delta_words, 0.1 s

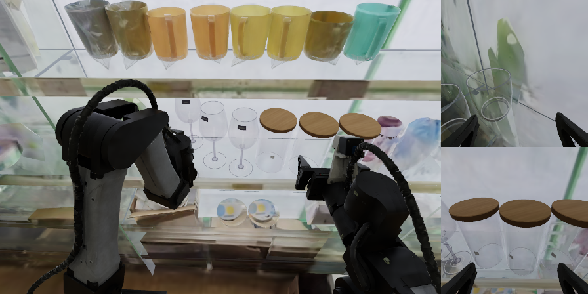R 223 381 347, 3 13 99, 100 1 -3, 92. L -198 451 513, -57 2 82, 82 2 57, 88. Camera 513, -1 69 72, 100 1 0

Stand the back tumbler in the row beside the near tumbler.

R right 0 open 1 L left 10 away 8 tipaway 1 ccw 2 tipright 1 close 1
